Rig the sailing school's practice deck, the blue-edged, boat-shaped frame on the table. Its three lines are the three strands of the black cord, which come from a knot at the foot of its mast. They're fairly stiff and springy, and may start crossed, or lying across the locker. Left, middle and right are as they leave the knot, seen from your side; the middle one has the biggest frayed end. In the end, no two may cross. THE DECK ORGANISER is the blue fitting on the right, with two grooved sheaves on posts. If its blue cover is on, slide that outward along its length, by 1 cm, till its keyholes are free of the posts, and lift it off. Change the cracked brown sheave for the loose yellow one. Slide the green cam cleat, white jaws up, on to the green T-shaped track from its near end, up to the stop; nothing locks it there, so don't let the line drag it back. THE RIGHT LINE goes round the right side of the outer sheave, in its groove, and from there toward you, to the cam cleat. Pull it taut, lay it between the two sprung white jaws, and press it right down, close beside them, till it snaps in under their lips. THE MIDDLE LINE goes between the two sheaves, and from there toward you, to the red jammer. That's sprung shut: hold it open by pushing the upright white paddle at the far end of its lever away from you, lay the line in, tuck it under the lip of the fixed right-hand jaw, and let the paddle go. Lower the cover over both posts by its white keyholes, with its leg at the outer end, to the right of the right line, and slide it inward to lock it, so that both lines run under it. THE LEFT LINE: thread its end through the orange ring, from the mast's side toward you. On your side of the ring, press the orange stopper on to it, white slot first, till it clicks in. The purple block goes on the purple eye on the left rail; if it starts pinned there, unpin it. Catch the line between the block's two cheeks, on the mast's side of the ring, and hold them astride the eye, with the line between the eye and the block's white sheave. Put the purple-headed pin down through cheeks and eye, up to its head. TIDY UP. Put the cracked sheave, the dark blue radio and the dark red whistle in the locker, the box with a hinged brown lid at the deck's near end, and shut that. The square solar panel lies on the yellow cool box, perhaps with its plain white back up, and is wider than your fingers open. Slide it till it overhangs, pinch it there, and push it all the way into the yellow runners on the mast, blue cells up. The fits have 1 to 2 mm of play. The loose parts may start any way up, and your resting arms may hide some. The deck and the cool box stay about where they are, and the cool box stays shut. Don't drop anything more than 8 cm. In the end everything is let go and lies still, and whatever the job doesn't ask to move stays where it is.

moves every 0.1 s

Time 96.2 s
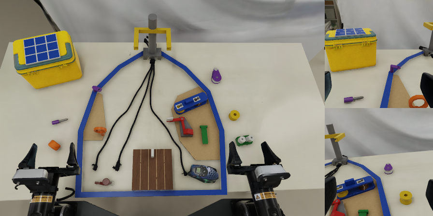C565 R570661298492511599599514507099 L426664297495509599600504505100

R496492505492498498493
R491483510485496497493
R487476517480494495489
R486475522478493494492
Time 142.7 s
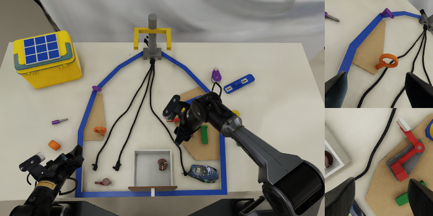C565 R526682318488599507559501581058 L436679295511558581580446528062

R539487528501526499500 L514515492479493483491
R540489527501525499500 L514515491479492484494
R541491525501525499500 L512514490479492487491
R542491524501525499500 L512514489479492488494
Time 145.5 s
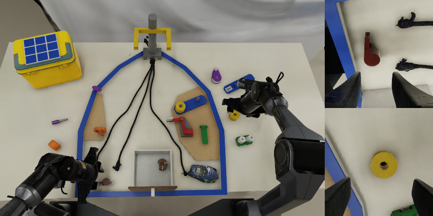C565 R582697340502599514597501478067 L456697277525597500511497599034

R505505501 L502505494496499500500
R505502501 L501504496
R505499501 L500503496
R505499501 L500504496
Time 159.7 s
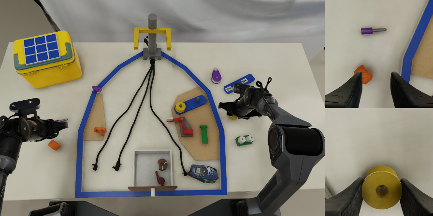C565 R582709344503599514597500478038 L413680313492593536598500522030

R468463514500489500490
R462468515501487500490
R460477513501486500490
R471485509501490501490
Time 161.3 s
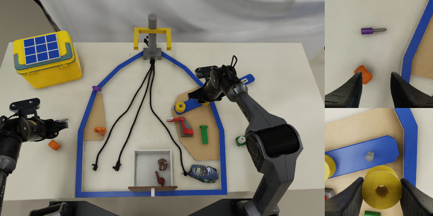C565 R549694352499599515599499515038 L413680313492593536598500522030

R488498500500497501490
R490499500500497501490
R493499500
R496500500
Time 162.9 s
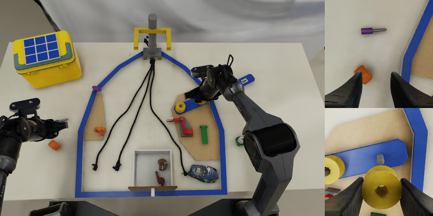C565 R546694353497599515598500519038 L413680313492593536598500522030

R495504521
R497503513
R499501506
R499504503
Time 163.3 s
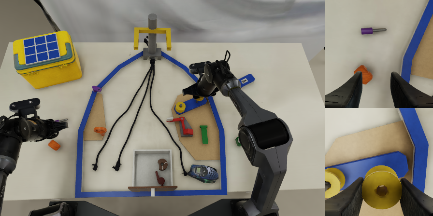C565 R545695357497599515598500519038 L413680313492593536598500522030

R499508502
R499512502
R499514501
R499511502
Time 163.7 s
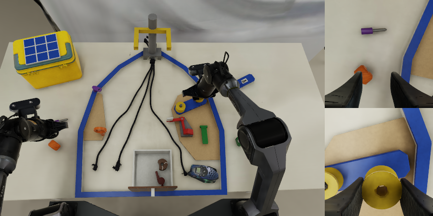C565 R545698357498599514598500519038 L413680313492593536598500522030

R499510503
R499511503
R499513502
R500514501
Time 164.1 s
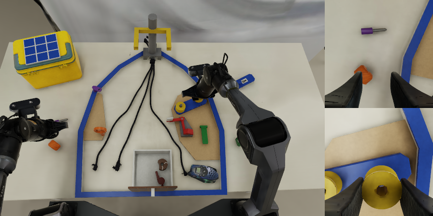C565 R545699357497599515598500519038 L413680313492593536598500522030

R500515500
R500513499
R500510499
R499507499
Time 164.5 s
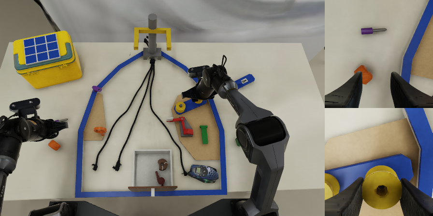C565 R545702357497599515598500519038 L413680313492593536598500522030

R499506499
R499506499
R500505499
R499504499
R499503499
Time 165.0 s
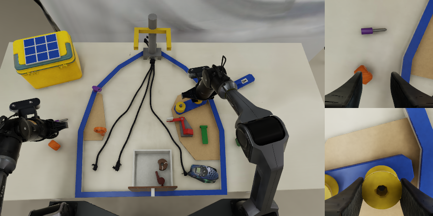C565 R545703357497599515598500519038 L413680313492593536598500522030

R500502499
hold
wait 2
R500504500
R500507499
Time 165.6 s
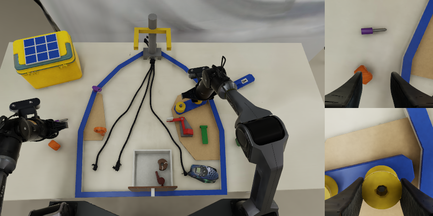C565 R545703357497599515598500519038 L413680313492593536598500522030

R500509499
R500509500
R501510500
R501508499
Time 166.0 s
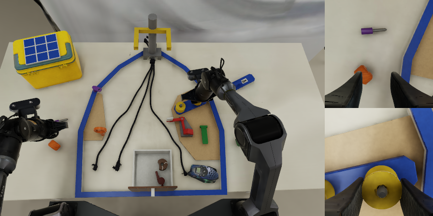C565 R545706357497599515598500519038 L413680313492593536598500522030

R500505499
R500502499
R500501499500500500514
R501501499500500500514
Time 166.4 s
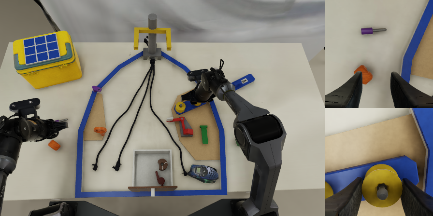C565 R545707357497599515598500519046 L413680313492593536598500522030

R501501500500500500510
R501498503
R501497503
R501497503
R501497503
R501498503
R501498503
R501498503
R500498503
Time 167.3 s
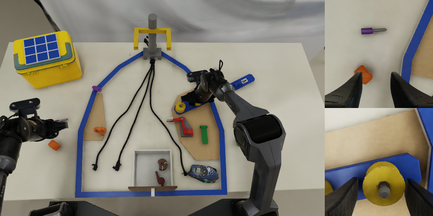C565 R545708356498599514598500519051 L413680313492593536598500522030

R500498502
hold
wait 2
R496480492499496499505
R493461483499491498505
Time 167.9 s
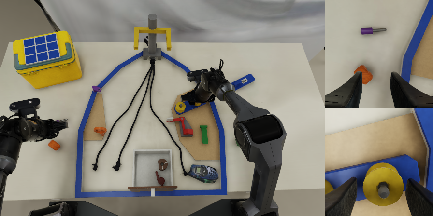C565 R544705357497599515598500520054 L413680313492593536598500522030

R489459470498486498507
R486467460497481497505
R487482459496482497500
R489490455494481496506
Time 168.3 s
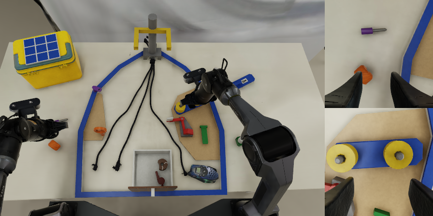C565 R541694348496599515593498536061 L413680313492593536598500522030

R490491453494480496506
R492492456495482497500
R493493454495481497505
R494494452495480497505
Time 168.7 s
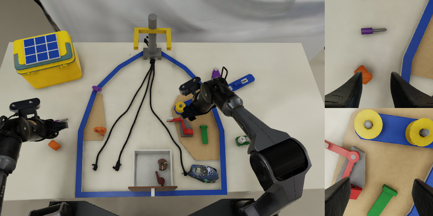C565 R539690336496599512584496554069 L413680313492593536598500522030

R496496456495482497500
R497497455495482497505
R499498452495481497505
R499500456495482497500
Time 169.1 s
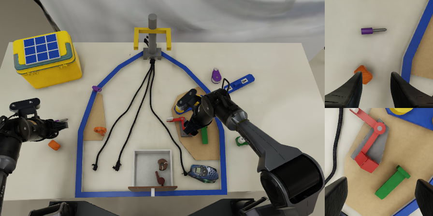C565 R538688323496600509572496569075 L413680313492593536598500522030

R501501454495481497505
R503502452495480497505
R503502456495482497500
R505504455495482497500
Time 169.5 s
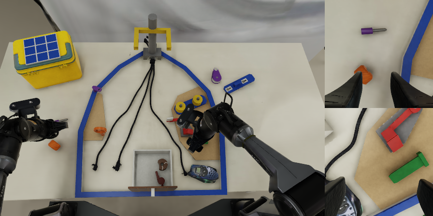C565 R539688312497600507559496581079 L413680313492593536598500522030

R507505453495481497500
R507505457495482497500
R509507457495481497500
R510508458496482497500
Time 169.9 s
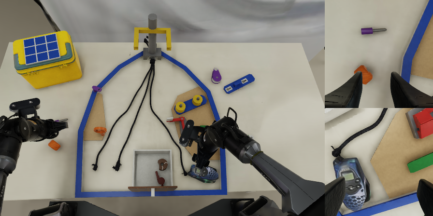C565 R541689299498600504541497591079 L413680313492593536598500522030

R511509459496483497500
R508507471496488498500
R506509477497490498500
R506511480497492499500
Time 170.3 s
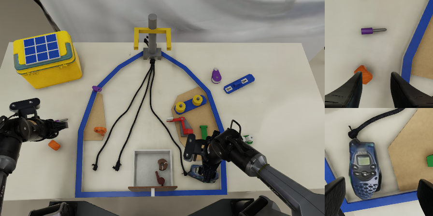C565 R544691291499600501529499596079 L413680313492593536598500522030

R506512481497492499500
R505511484498493499500
R503509487498494499500
R503508488498494499500
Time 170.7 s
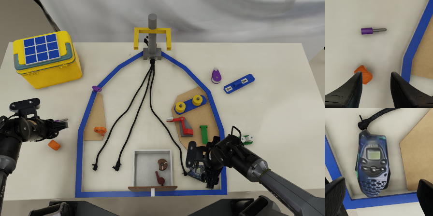C565 R545694287500600499524501597079 L413680313492593536598500522030

R503508488499494499500
R503508488499495499500
R503508489499495499500
R502505491499496499500
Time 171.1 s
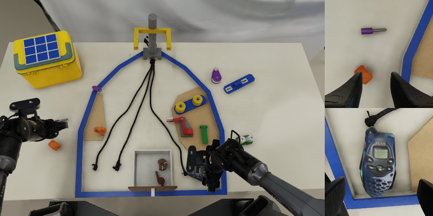C565 R546696285500600499520501598079 L413680313492593536598500522030

R502503494499497500500
R502502495
R502503495
R502503495
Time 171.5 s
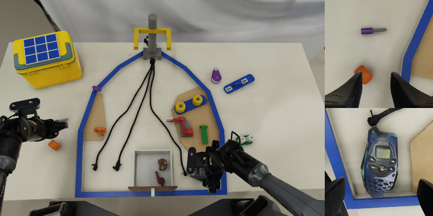C565 R546696284500600499518501598079 L413680313492593536598500522030

R501502496
R500501498
hold
hold
R500511499
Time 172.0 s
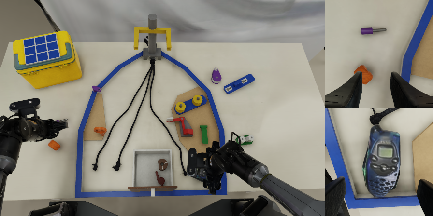C565 R546697283500600499518501598079 L413680313492593536598500522030

R501520500
R501523501
R500522501
R500519501
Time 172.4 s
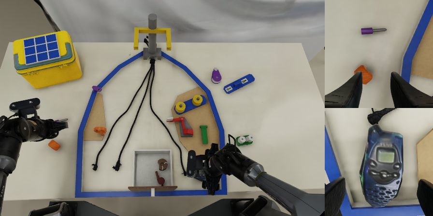C565 R547703284500600499518501598079 L413680313492593536598500522030

R500517500
R500514500
R500512500499499499500
R500512500
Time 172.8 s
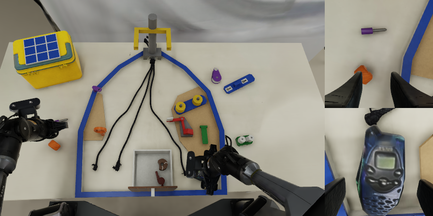C565 R547707284500600499518501598079 L413680313492593536598500522030

R501510500
R501510499
R501509499
R501507499
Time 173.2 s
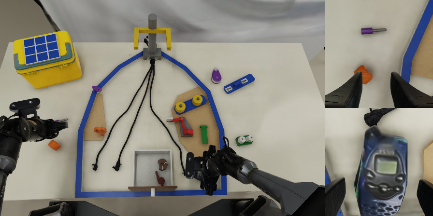C565 R547709284500600499517501599079 L413680313492593536598500522030

R501505499
R501504499499500499492
R501503498499500499492
R501503498499500499485
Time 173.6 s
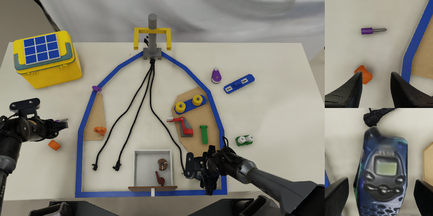C565 R546710284500600499517501599069 L413680313492593536598500522030

R501503498498500499485
R501502499499500499485
R500501500499500499485
R500501500500500500485
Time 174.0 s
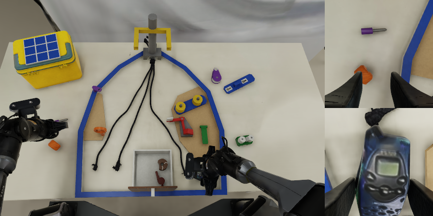C565 R547710284500600499517501599058 L413680313492593536598500522030

R500500500500500500492
R500500500500500500492
R500500500500500500492
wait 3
R497480502500502500490
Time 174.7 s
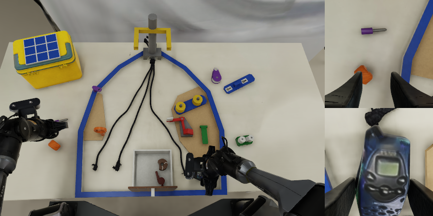C565 R547710284500600499517501599058 L413680313492593536598500522030

R493460504500503500490
R478452511500511500490
R467453515500517500490
R460465515501521500490
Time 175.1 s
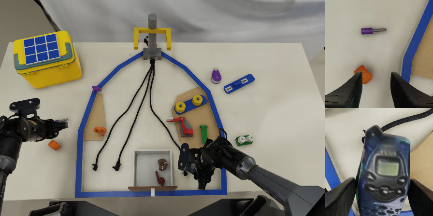C565 R538698287499600498529502596058 L413680313492593536598500522030

R460474513500521499490
R469483509500517499490
R469486507500517499490
R466487506501518499490
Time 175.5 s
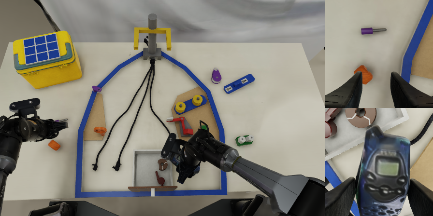C565 R528694290500600497545502589058 L413680313492593536598500522030

R469488506501516499490
R467489504501516499490
R464490502501517499490
R468491502502516500490
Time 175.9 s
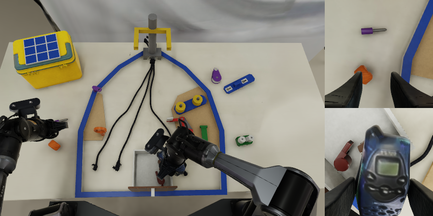C565 R516692290501600497561502579058 L413680313492593536598500522030

R466492499502517500490
R464492497502518500490
R467492498501516499490
R466495495501516500490
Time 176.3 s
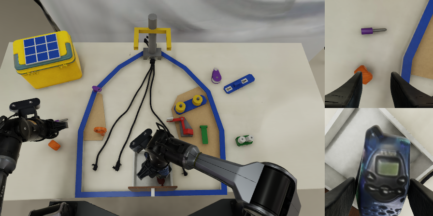C565 R502693288501600498576501565058 L413680313492593536598500522030

R465499493502517500490
R469500492502515500490
R482497496502510500490
R493493500502504500490
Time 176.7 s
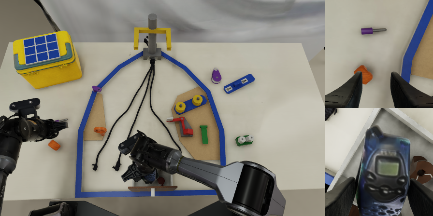C565 R493695285501600498585500553058 L413680313492593536598500522030

R500502503
R501510504
R501511503
R500511504
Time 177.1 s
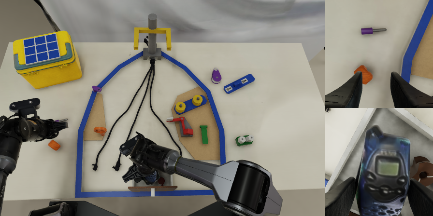C565 R494699284503600497585499553058 L413680313492593536598500522030

R499509504
R498508504
R498507504
R499505503
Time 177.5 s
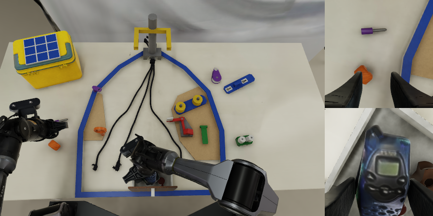C565 R494704284503600497585499553058 L413680313492593536598500522030

R499503503
R499503503
R499506503
R500507503
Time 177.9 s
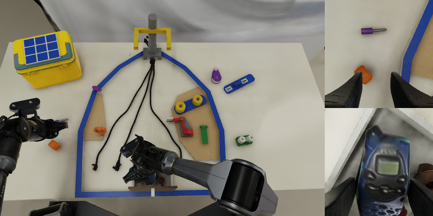C565 R494704285502600498585499553057 L413680313492593536598500522030

R500506503
R500505502
R501503501501500500512
R501503501501500500512
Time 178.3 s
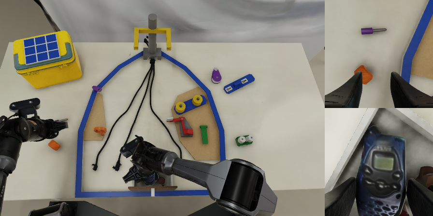C565 R494706285501600498585500553059 L413680313492593536598500522030

R501502502501500500508
R501498502
R500496502
R500497502
R500497501
R500497501
R500497501
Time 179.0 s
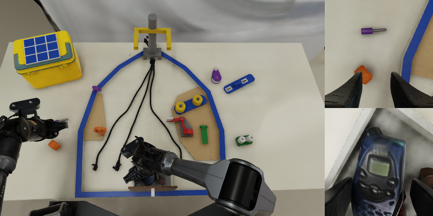C565 R494707285502600499585499553064 L413680313492593536598500522030

R500497501
R500498500
hold
hold
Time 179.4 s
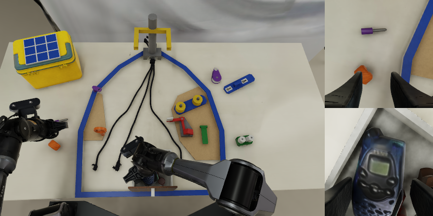C565 R494706285501600499585499553064 L413680313492593536598500522030

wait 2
R499476501501500502500
R497452502502500504500
R497433499503502508500
R500427496503505510500
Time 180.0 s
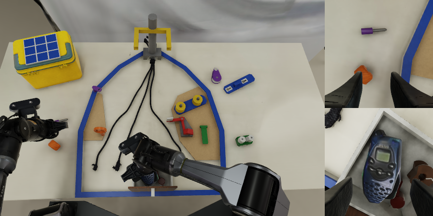C565 R493691285494600502585503553064 L413680313492593536598500522030

R505429488502510512492
R507432481500514514492
R509438475498517516485
R510443470496517518485
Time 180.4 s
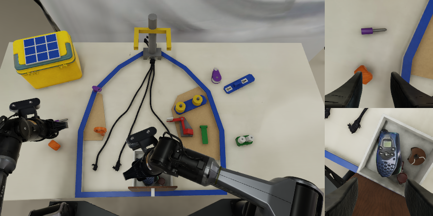C565 R495669281479597507590517540048 L413680313492593536598500522030

R513451467494517518485
R516458466492517517485
R518466465490517516485
R519471464488516515485
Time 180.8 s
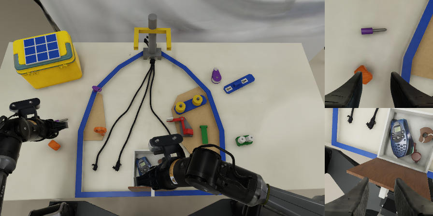C565 R500655273463593508591535522027 L413680313492593536598500522030

R517496468487513509485
R513518473487509503487
R508527481489506499490
R502527488492503497492
